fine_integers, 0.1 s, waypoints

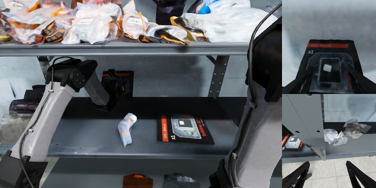R 108 -510 222, 82 -10 -56, -9 -99 5, 92. L 616 115 90, 100 6 0, 6 -100 4, 83. Camera -179 -60 434, 89 3 -46, 2 -100 -2
10834,-50973,22151,26943,-897,14348,9200,61582,11503,8989,-22099,-1102,-22083,8284

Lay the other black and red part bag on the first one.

10843,-50964,22165,26941,-898,14359,9200,62854,11414,6736,-22864,-551,-21566,8148
